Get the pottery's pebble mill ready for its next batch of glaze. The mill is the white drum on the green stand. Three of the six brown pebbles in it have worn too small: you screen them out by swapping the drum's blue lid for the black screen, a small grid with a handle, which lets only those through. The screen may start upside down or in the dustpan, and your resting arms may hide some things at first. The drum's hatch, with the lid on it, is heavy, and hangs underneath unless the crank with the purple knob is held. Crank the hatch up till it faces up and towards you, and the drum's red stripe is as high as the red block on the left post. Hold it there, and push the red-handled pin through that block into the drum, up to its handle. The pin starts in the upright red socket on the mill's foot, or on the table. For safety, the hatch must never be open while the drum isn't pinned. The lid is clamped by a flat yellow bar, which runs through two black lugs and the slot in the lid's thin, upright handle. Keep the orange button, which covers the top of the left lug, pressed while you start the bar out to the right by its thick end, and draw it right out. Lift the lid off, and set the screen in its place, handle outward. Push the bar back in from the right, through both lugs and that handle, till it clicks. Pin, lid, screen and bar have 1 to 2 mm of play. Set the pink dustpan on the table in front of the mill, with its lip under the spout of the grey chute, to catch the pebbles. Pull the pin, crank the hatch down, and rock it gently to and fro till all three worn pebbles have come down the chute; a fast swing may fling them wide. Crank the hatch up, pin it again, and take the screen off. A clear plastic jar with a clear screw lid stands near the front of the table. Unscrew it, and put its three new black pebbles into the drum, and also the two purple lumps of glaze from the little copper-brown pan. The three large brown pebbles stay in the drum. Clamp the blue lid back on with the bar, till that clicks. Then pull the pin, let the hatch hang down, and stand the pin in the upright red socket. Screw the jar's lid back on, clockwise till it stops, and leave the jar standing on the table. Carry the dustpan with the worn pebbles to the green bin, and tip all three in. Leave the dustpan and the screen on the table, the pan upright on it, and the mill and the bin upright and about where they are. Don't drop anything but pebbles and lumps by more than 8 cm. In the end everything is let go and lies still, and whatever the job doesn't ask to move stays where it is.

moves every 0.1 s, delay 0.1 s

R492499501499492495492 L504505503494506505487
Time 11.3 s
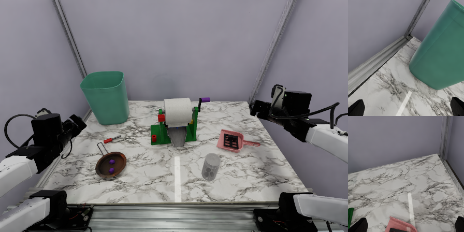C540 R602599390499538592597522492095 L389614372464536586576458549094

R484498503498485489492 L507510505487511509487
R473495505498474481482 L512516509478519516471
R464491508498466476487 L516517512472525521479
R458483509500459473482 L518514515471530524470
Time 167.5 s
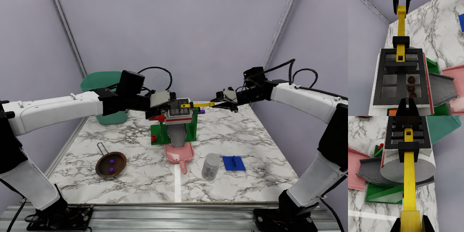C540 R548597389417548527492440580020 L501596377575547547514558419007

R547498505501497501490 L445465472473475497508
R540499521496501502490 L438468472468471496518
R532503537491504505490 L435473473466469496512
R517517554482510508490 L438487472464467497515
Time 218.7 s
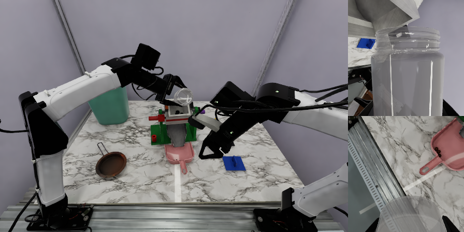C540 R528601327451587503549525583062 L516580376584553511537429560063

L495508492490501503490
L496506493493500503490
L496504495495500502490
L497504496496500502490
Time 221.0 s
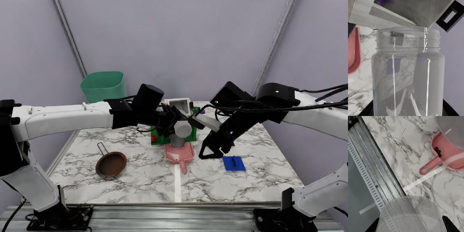C540 R528601327451587503549525583062 L516605361574555538555417514063

L502479503564500498490
L500479499564502497490
L495483490559512497490
L493488482554521497490
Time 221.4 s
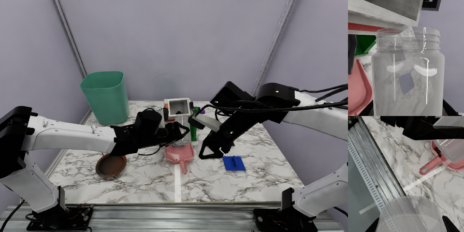C540 R528601327451587503549525583062 L516612360575535556559425469063

L492497475549529499490
L494503469546534501490
L493509466544537502490
L493513461543539503490
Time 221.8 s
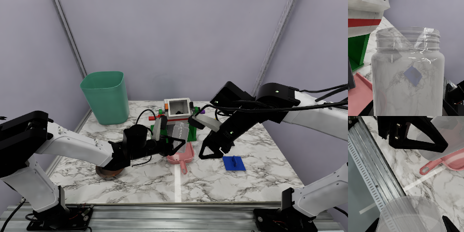C540 R528601327451587503549525583062 L514618353587520544548447430063

R493502504 L493515458542540504490
R486503509 L492517456542540504490
R480505513 L494512459538536503490
R475505516 L496508463533532503490
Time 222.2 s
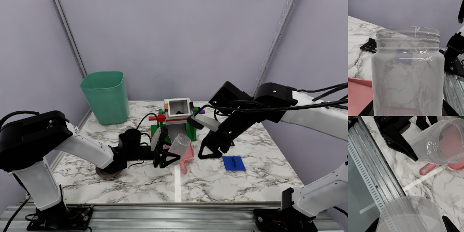C540 R527601328452588502550525583062 L511626343597518516520476405063

R475504517 L501496473524522501490
R475502517502500503490 L504489482516514500490
R482499513502500503490 L505487491510507499490
R488498509502500503490 L505484495507504498490
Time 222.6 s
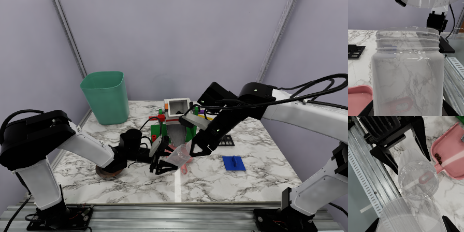C540 R521604332453588502550525583062 L511629335598520498499495400063

R492497506502500503490 L502486495506502497490
R494496505 L502486496505502497490
R494497504 L502485497505501496490
R495497504 L501485497505501496490
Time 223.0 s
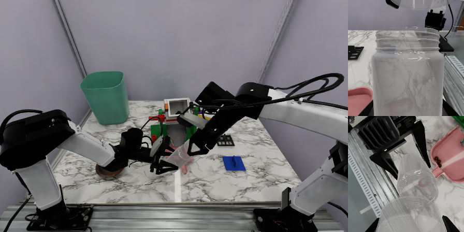C540 R519604333453588502550525583062 L512629335598520497497496400063

R495497504 L501486498505501497490
R496498503 L501489498504501497490
R498499502 L501495498
L502500498
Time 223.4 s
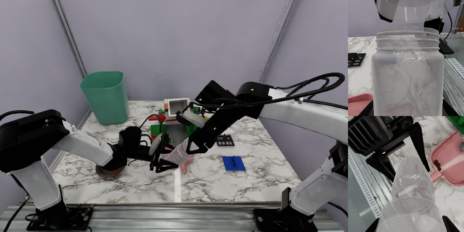C540 R518603334451587503550525583062 L512625335598518497497500400063

L501501499
L501501499
hold
hold
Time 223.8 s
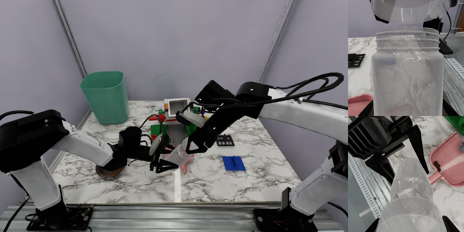C540 R518603334451587504550525583062 L512625334598517497496501400063

R498505500
R496509501
R495512501
R495515501 L501502500
R496518499 L500503500
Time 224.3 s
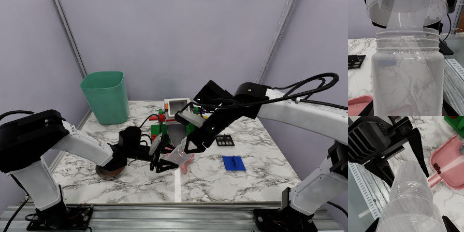C540 R517603335450586504549525583062 L512624334599517497496501400063

R496521498 L500503500
R496522498498500497490 L500503500
R496521498 L500502500
R495521498
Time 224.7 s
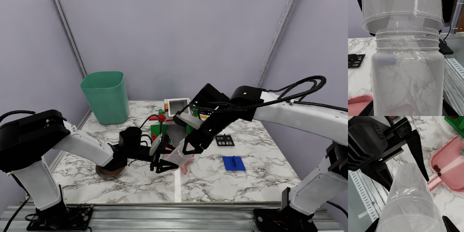C540 R515606335450586504549525583062 L512625334598517496496501400063

R494523498 L500498500
R494520498 L500496500
R494517498 L501494501
R493514499 L501492501
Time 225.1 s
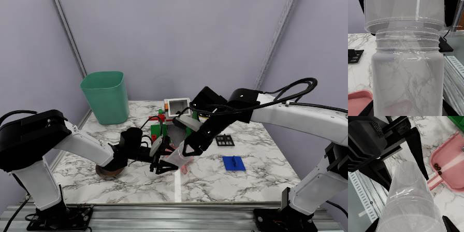C540 R516609335451587503550525583062 L512627334598520496497499400063

R493513499 L501492500502500497490
R493513499 L501492500502500497490
R493513499 L501492500502500497490
R493511499 L501492499502500497490
R495507499 L500496499
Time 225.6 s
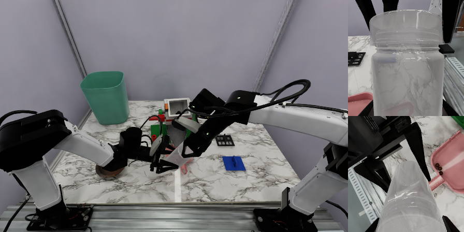C540 R515611335452587503549525583062 L512626335598518497497501400063

R499504499
R499502499 L500498499
R499501499 L500497499
R499501499 L500497499
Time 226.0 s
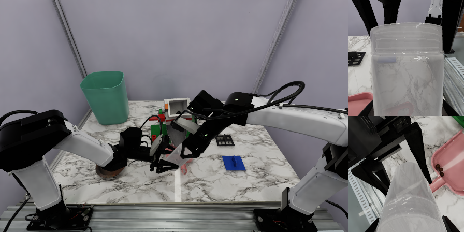C540 R514612335452587503550525583062 L512626335598518497497500400063

R499501499495511501490 L500497499
R499501498489521501490 L500497499
R499501498477540502490 L500497499
R500500499469556502490 L500496499
R500500499462567502490 L500496499
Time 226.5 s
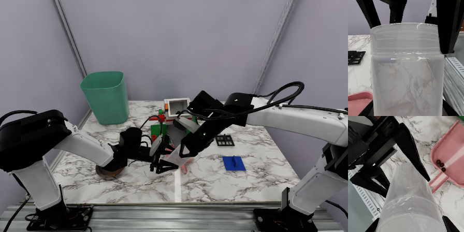C540 R514612335451587503566534567062 L512626335598519497497499400063

R500500499458573503490 L501496499
R501500499463566502490 L501496499
R501500500468557501490 L501496500
R502501500476541501490 L501496500
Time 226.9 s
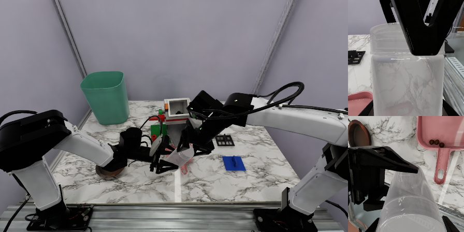C540 R514613336451587502587549503062 L512627334598519497497499400063

R502501500483530500490 L501496500
R502501501488522500490 L501496500
R503501501490519499490 L501496501
R503501501491517499490 L501496501
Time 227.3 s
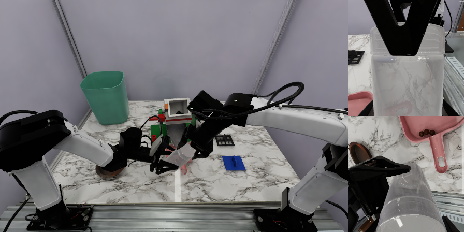C540 R514613335451587502583548472062 L512627334598519497497499400063

R503501501492516499490 L501496501
R503501501492515499490 L501496501
R503501501492515499490 L500496501
R503501501492515499490 L500496501
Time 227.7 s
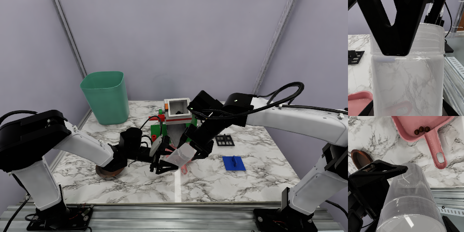C540 R514613335451587502579546460062 L512627334598519497497499400063

R503501501492515499490 L501496501
R500500500500500500490 L501496502
R500500500500500500490 L501496503
L501496504503499499490
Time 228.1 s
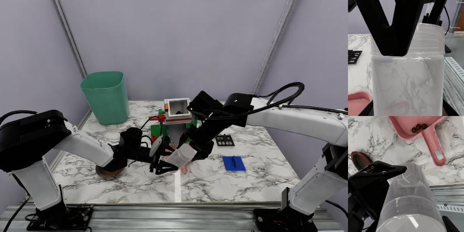C540 R514613334451587501578545456062 L512627333598519495496498400063

L501496504502499499490
R503495501 L501496504503499499490
R506490501 L501496504503499499490
R508485500 L501496504502499499490
R510481500 L501496504
R510482500 L501497503
R510485499 L501499503
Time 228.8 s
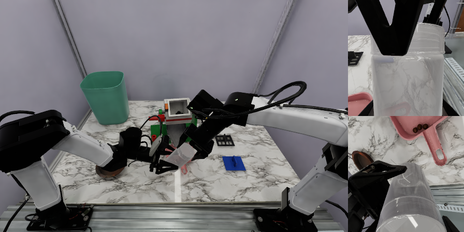C540 R514612335451587501578545457062 L512625333598518496496499400063

R509487498 L501502502
R509488498 L500502502
R509488498 L500502502
R509488498 L500503502
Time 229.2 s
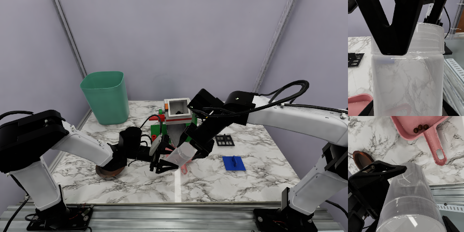C540 R515611335451587502578545457062 L512625334598518496496499400063

R508489497 L500503501
R508491497 L499505501
R506494497 L498508500
R505496496 L497510499499499503490
